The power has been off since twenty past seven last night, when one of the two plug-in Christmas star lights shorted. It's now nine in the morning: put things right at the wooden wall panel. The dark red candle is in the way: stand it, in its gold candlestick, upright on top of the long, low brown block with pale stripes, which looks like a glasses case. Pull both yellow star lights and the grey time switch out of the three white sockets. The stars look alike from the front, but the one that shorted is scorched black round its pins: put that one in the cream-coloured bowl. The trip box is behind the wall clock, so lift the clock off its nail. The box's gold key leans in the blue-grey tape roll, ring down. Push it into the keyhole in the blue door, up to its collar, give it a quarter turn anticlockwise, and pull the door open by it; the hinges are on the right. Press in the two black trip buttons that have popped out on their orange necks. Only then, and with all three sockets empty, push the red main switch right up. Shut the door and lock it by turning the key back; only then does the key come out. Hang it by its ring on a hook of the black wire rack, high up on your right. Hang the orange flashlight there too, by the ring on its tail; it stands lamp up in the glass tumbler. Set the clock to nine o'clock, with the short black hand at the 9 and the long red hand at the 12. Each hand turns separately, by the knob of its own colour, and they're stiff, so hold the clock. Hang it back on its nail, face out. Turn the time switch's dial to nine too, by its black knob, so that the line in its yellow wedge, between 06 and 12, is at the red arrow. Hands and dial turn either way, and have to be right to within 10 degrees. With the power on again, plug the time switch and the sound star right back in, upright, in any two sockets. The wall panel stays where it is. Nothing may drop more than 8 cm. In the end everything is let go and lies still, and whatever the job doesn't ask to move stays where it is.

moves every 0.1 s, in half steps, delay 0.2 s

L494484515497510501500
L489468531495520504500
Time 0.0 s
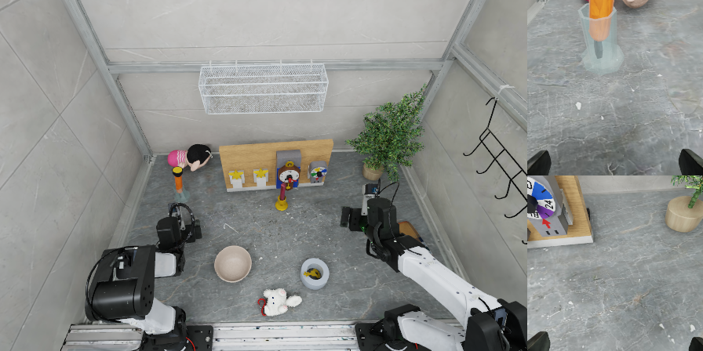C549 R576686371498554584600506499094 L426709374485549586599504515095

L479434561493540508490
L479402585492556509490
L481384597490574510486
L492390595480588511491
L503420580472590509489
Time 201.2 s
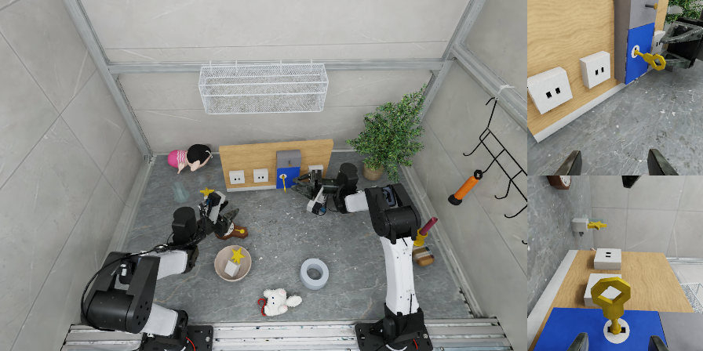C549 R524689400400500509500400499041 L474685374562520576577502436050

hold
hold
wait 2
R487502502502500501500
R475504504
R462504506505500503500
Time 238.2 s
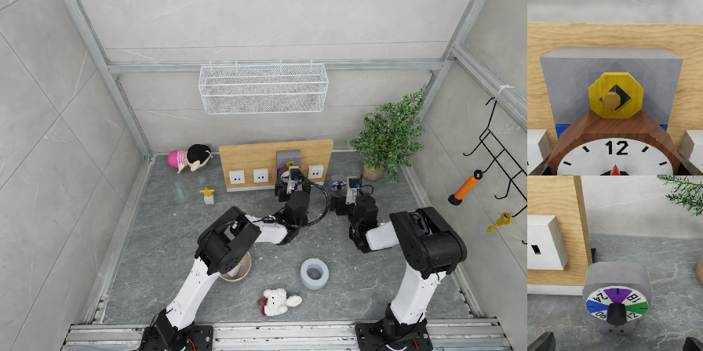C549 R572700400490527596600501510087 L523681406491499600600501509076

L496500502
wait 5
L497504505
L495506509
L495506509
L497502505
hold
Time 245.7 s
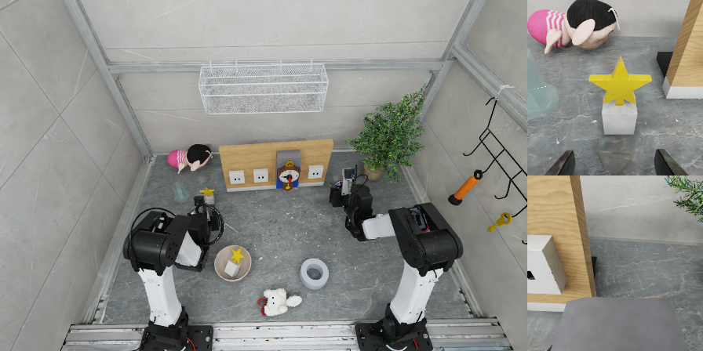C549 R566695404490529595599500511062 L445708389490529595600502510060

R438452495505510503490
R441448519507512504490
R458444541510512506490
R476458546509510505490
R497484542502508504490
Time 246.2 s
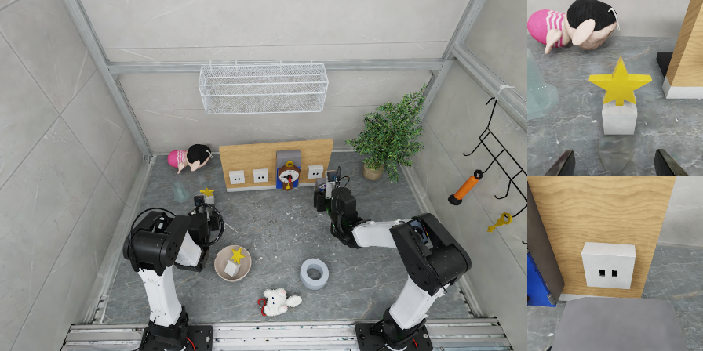C549 R550688401489528595599499512062 L445708389490529595600502510060

R499492541502506504490
R501488531504506505490
R502480520506504506490
R502476508508504507490
R502474508508504507490
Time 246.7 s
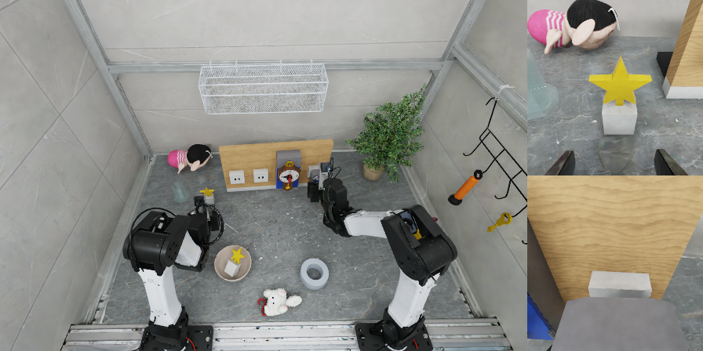C549 R549690407491530595599498510062 L445708389490529595600502510060

R502472508508504507490
R500472507508502507490
R501474505509502505490
R502478504507502504490
R502480504507502504490
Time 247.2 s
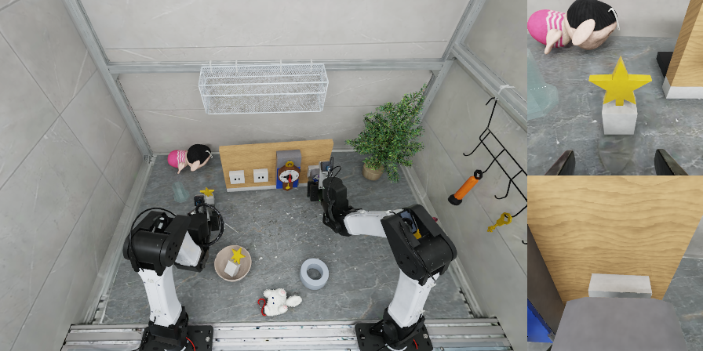C549 R549689407491530595599499510062 L445708389490529595600502510060

R501480503507502504490
R501482503505502503490
R499484502
R500488500
R500490500
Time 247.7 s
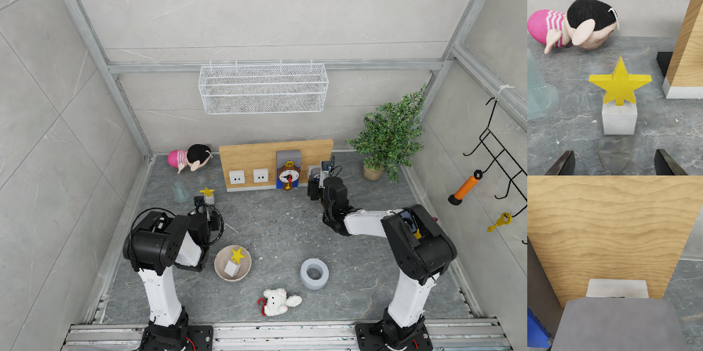C549 R549688408492528596600500509062 L445708389490529595600502510060

R498492499
R498494499
R498494499
hold
hold
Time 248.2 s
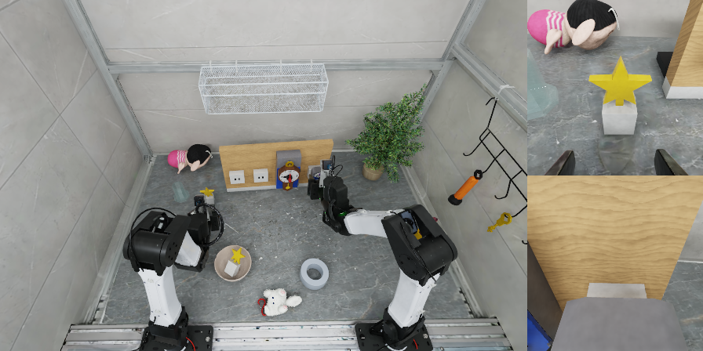C549 R549687408492527596600501509062 L445708389490529595600502510060

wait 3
R498504503
R497504505
R497506505
R498510503
R499514502
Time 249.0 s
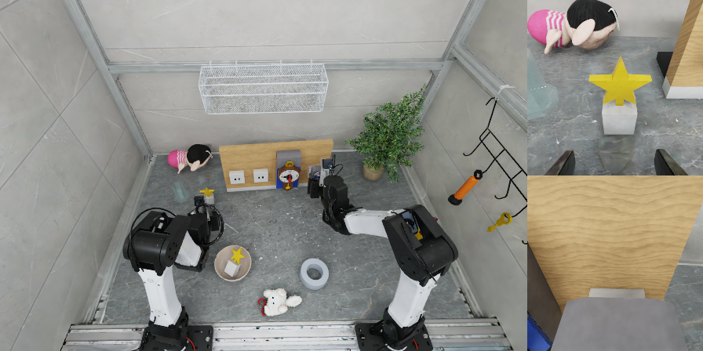C549 R549685409491526596600501509062 L445708389490529595600502510060

R500516500
R500516500
R500516500
R500516500
R500516500
R500516500
R500514500
R500512500
R500506500
hold
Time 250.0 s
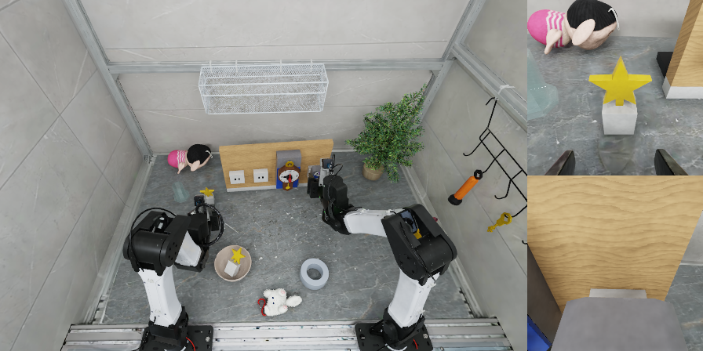C549 R549686409492527596600501509062 L445708389490529595600502510060

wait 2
R498502503
R499502506
R499500506
R499496506
R500494504
R500494504
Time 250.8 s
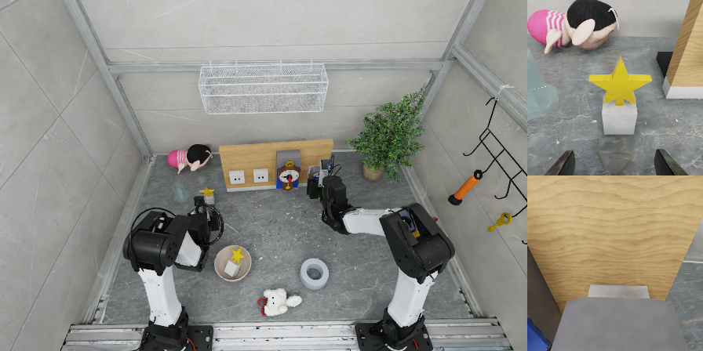C549 R549687409492528596600500509062 L445708389490529595600502510060

R501496503
R501496503
R499496502
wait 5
R500500504
R498500508
R498500511
R500504512
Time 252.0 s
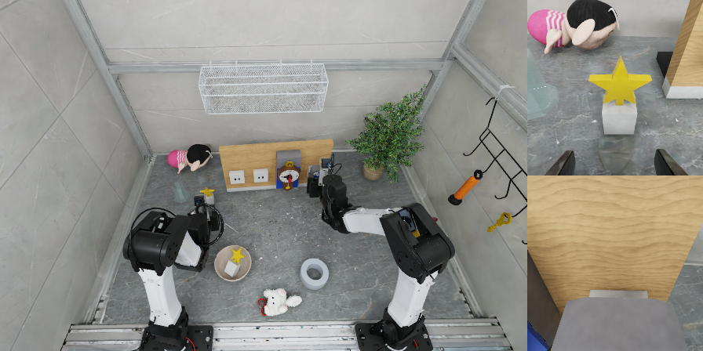C549 R548686410491527596600501509062 L445708389490529595600502510060

R500506512
R498504511
R498504511
R498504511
R498504511
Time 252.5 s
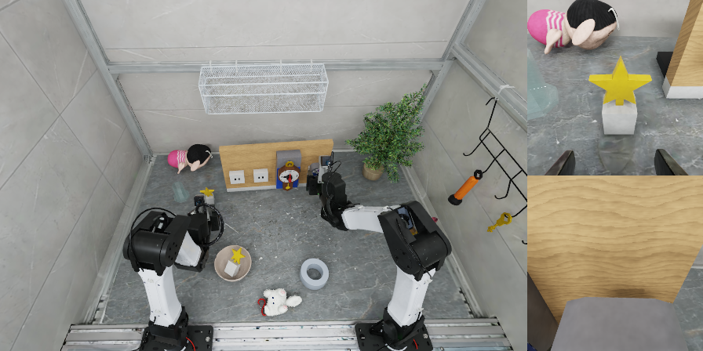C549 R548686413492527596600501508062 L445708389490529595600502510060

R498504511
R498504511
R498504512
R499504509
R500500500
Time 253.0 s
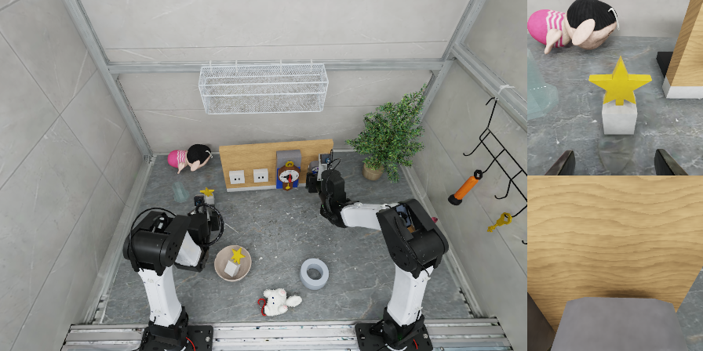C549 R548686415492527596600501508062 L445708389490529595600502510060

hold
hold
hold
R500500500500500500519
R500500500500500500519
R500502500500500500513
